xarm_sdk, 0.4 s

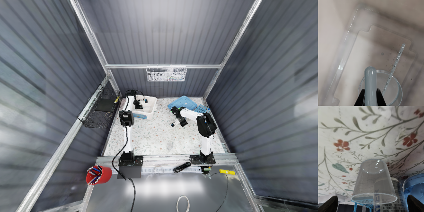R 346 -189 56, 16 -38 -91, 91 41 -1, 87. L 518 256 92, 12 -38 -92, -98 -18 -5, 13. Camera -121 68 902, 63 -1 -77, -2 -100 0
right.set_servo_cartesian([346.0, -188.6, 56.2, -179.4, 24.1, 114.1])
right.set_gripper_position(795)
left.set_servo_cartesian([518.4, 255.6, 92.0, -176.7, -23.5, -80.8])
left.set_gripper_position(115)

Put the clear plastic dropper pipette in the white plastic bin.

right.set_servo_cartesian([349.6, -186.3, 46.3, -180.5, 23.9, 113.7])
right.set_gripper_position(803)
left.set_servo_cartesian([513.8, 259.5, 55.3, -179.9, -23.9, -80.9])
left.set_gripper_position(71)
